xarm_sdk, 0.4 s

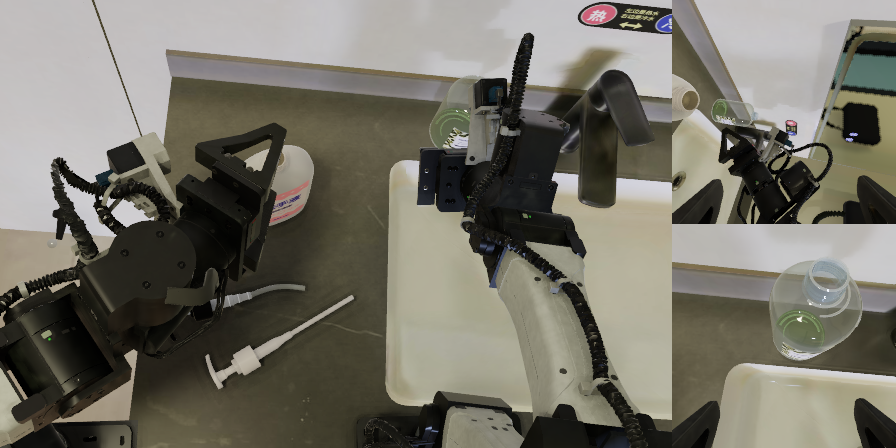R 330 -263 99, 66 -2 -75, 2 -100 4, 91. L 242 -21 268, 79 -57 -22, 22 -6 97, 93. Camera -3 -11 851, 31 -11 -94, -3 -99 11
right.set_servo_cartesian([329.8, -263.3, 98.5, 176.7, -41.4, 3.2])
right.set_gripper_position(824)
left.set_servo_cartesian([242.4, -21.3, 268.3, 102.6, 4.5, 55.2])
left.set_gripper_position(837)

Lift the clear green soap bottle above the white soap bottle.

right.set_servo_cartesian([355.0, -277.9, 121.5, 180.1, -49.0, -3.6])
right.set_gripper_position(826)
left.set_servo_cartesian([244.9, -26.4, 271.4, 104.0, 7.6, 58.8])
left.set_gripper_position(846)
